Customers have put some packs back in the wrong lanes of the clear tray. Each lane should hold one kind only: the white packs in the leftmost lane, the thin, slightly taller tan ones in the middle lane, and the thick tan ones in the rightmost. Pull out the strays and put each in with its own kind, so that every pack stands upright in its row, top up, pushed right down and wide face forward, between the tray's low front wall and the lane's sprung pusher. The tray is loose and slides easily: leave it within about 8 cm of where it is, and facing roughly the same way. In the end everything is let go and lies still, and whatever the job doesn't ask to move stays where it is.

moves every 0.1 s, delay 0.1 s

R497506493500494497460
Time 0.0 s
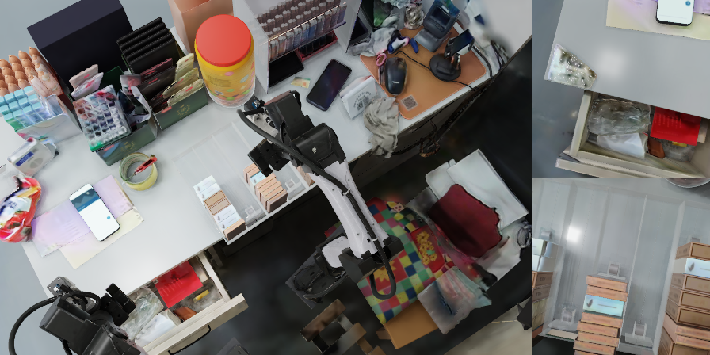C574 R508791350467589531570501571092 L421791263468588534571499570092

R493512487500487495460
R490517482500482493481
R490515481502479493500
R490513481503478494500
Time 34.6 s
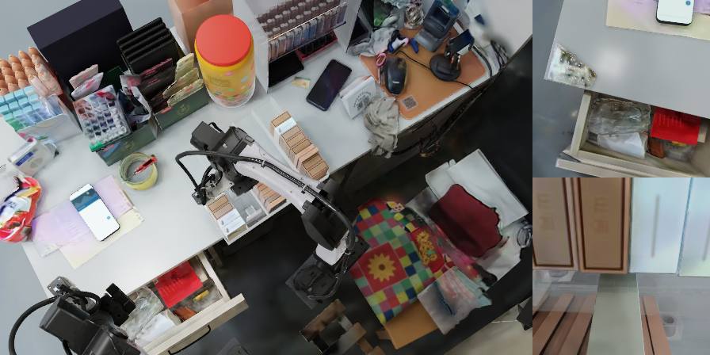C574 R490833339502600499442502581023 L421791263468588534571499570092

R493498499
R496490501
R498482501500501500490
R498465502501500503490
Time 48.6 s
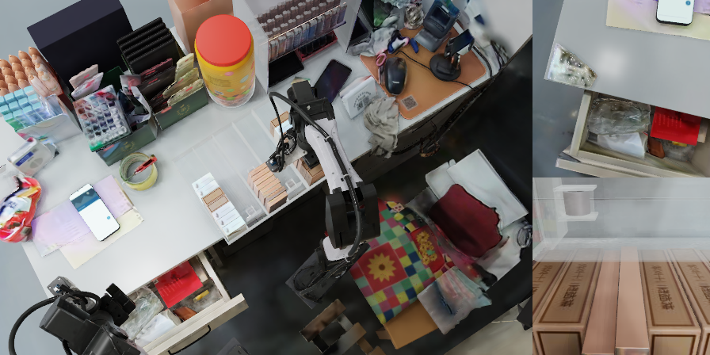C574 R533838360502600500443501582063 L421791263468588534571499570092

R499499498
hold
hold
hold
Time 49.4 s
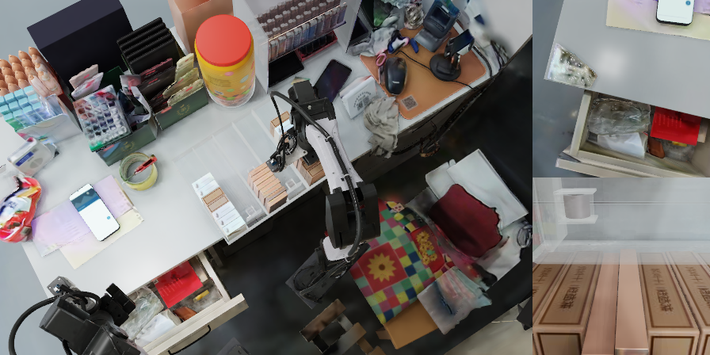C574 R532838360500600499443501582034 L421791263468588534571499570092

R501499499500500499474
R501499499500500500476
R500499500501500500476
R500499500501500500476
R500493502
R500488504499500499490
R498472506
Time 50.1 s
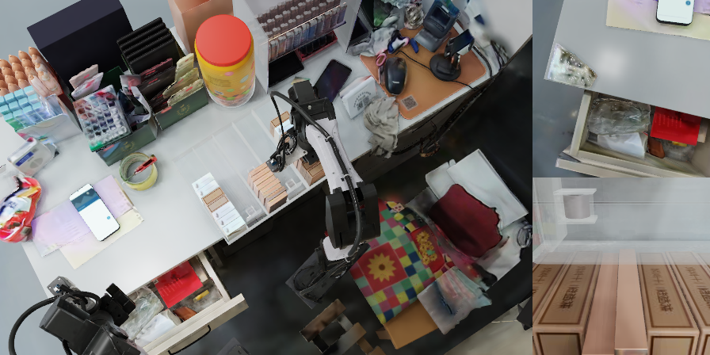C574 R532837360500600499443501582025 L421791263468588534571499570092

R497459507
R498465507
R498476508
R499488507503500500490
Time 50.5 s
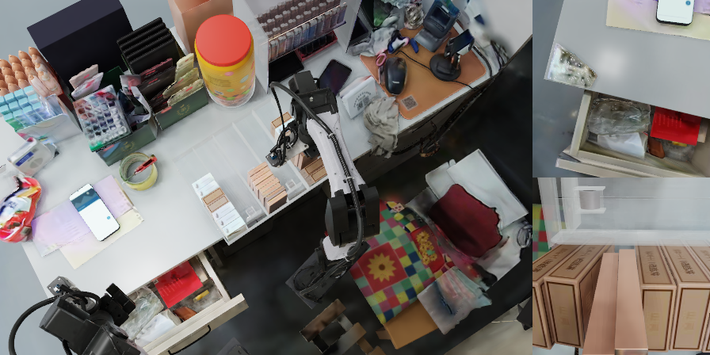C574 R532827360500600497443503582025 L421791263468588534571499570092

R499493507504500500490
R499494506504500500490
R499494505
R498494505503500500490
R498494505
R499494505503500500490
R499494505503500500490
R499494505503500500490
R499494505503500500490
R498494505503500500490
R498495505503500500490
R499495505
R499495505
R499495505
R499495505
R500495505
R500495505
R499495505
R499495505
R500491506501501502490
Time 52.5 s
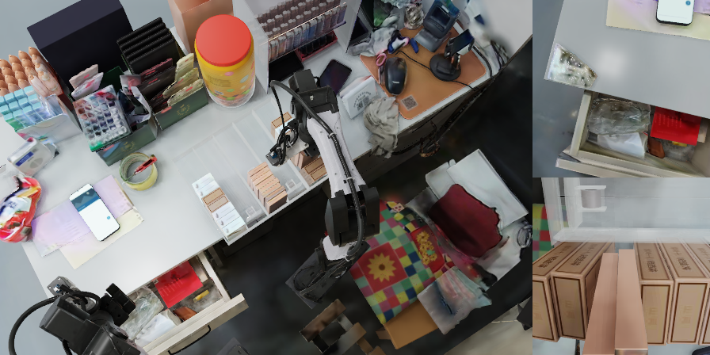C574 R532826360500600497443503582025 L421791263468588534571499570092

R500487508499501505490
R489490500499501504490
R477497491500500502490
R468499483501500500490
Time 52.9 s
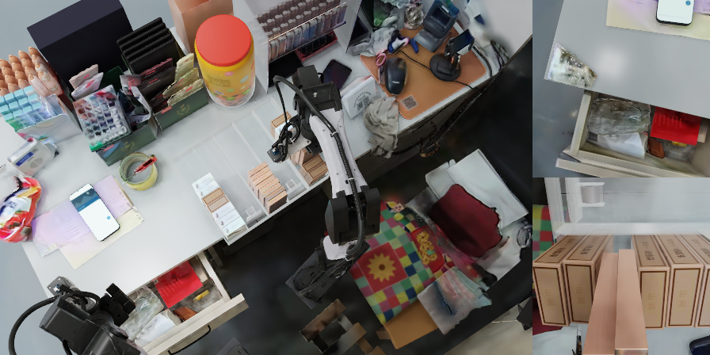C574 R532823360499600497444502583025 L421791263468588534571499570092

R464499478502501499490
R470496478502502499490
R476494482503504499490
R487487488503504500490
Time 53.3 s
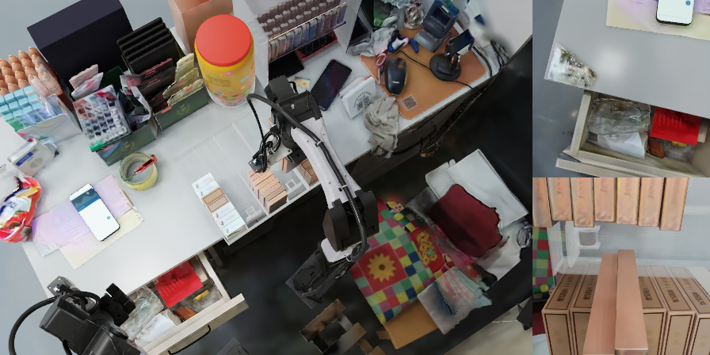C574 R521821355500600499441501581025 L421791263468588534571499570092

R495479493504504501490
R501468494508503505490
R504461491512502508490
R508468480513501509490
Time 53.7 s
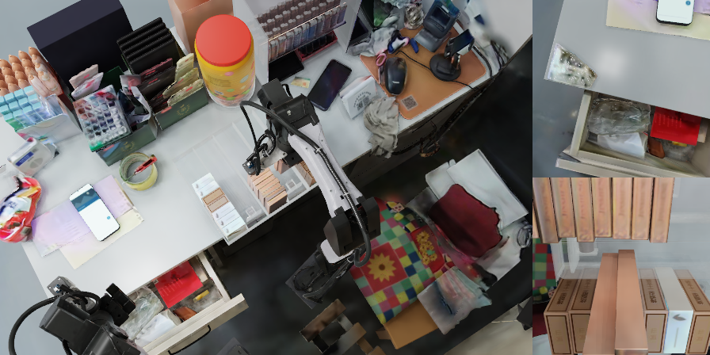C574 R519815352498600503443496582025 L421791263468588534571499570092

R510477471511501509490
R513493461507501506490
R512505458504501505490
R508509468501501503490
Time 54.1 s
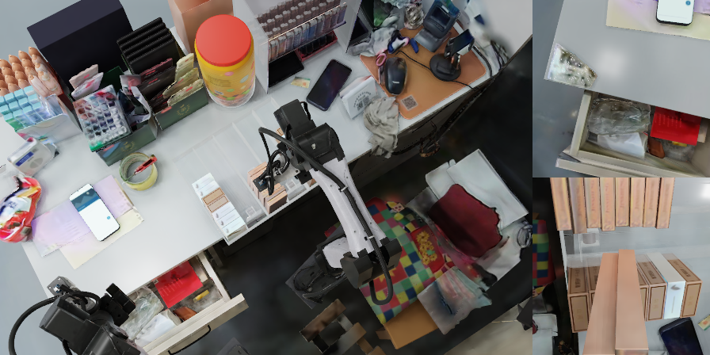C574 R524806343489598518444479580025 L421791263468588534571499570092

R508509469501501503490
R510511465501501502490
R509510468
R509508470501502502490
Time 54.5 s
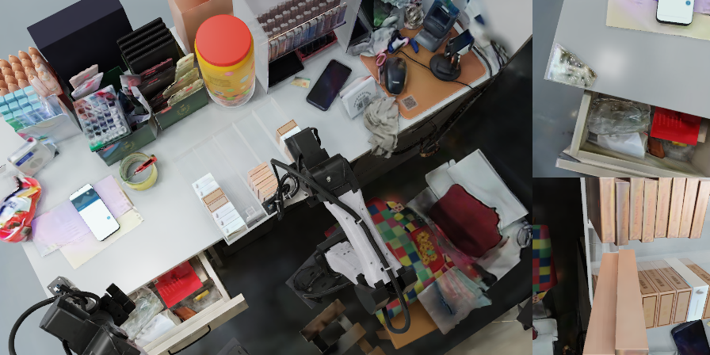C574 R527807332485596523445473579025 L421791263468588534571499570092

R510510472501502501490
R510516476498501502490
R509520482495501504490
R500526490487499503490
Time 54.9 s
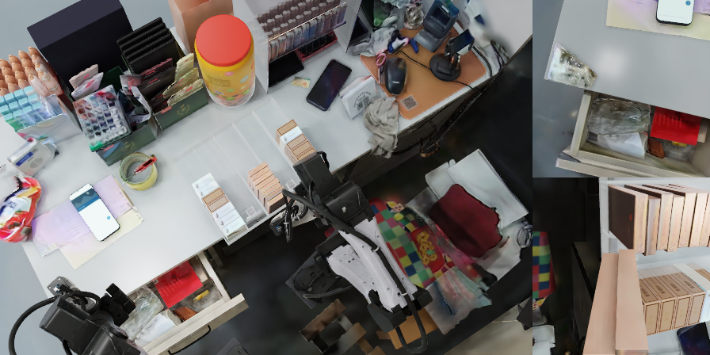C574 R530808323481594527446467577025 L421791263468588534571499570092

R491530494480497502490
R484530498477495502490
R481529501476496501490
R480527503478497501490
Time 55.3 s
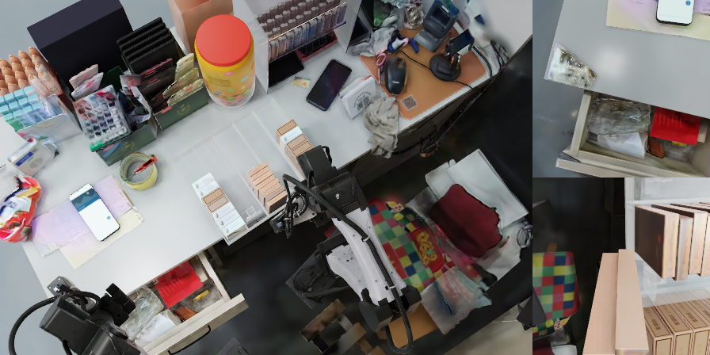C574 R529816323480597510446480582025 L421791263468588534571499570092

R480527503479497501490
R478522511485498502490
R478514516491499502490
R480508517495500502490
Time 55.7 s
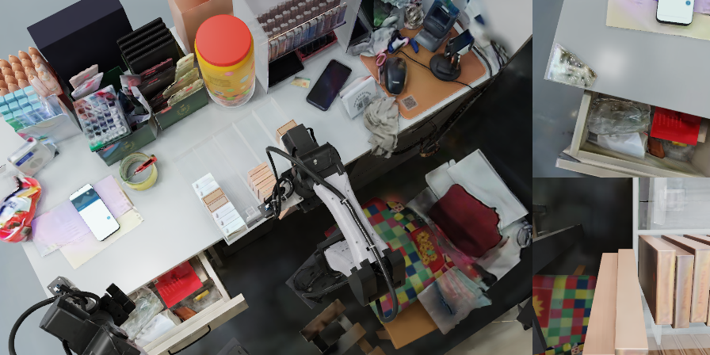C574 R522823327480598492445496583025 L421791263468588534571499570092

R485503511
R486500511
R484498514
R483498516501500503490
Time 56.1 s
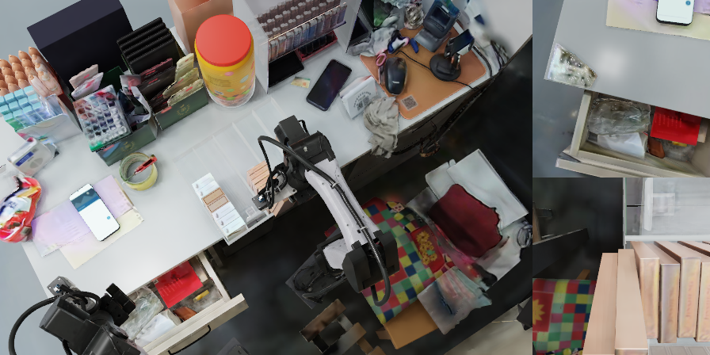C574 R520825331481597487444500583025 L421791263468588534571499570092

R484498515501500503490
R486498512501501503490
R487498511501501503490
R487499511501501503490
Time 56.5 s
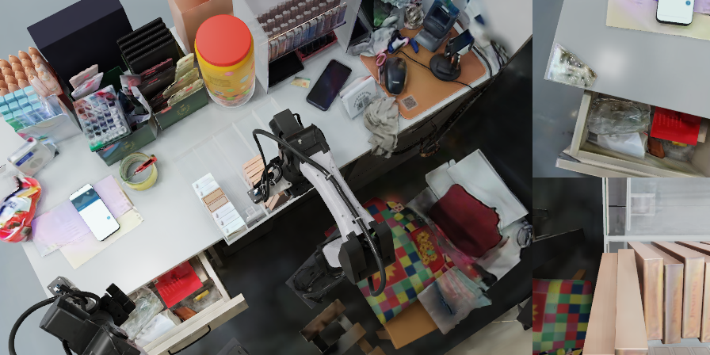C574 R517825334481597488444500583025 L421791263468588534571499570092

R486499511
R486499511
R488498509
R490498507
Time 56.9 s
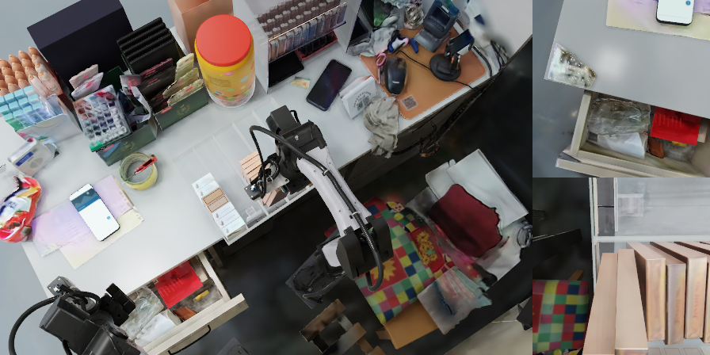C574 R516826336481597488444500583025 L421791263468588534571499570092

R491498505
R491498505
R491498505
R491498505
R491498505
R491498505
R493498503
